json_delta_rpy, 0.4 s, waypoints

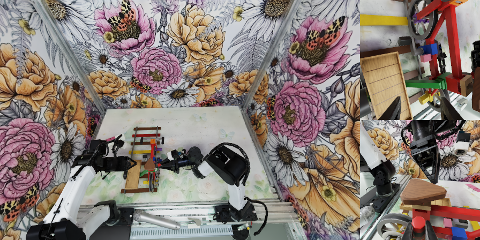R 202 68 155, -18 98 3, 98 18 1, 14. L 213 219 157, 29 -60 -74, -20 -80 57, 47. Camera -98 -26 885, 63 -1 -77, -3 -100 0

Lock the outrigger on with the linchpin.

{"right": {"position": {"x": -1.0, "y": 8.7, "z": 2.8}, "rotation": {"roll": 0.5, "pitch": 0.2, "yaw": 0.0}, "grip": 0.00}, "left": {"position": {"x": 0.5, "y": -0.2, "z": 0.1}, "rotation": {"roll": 0.0, "pitch": -0.1, "yaw": 0.1}, "grip": 0.51}}
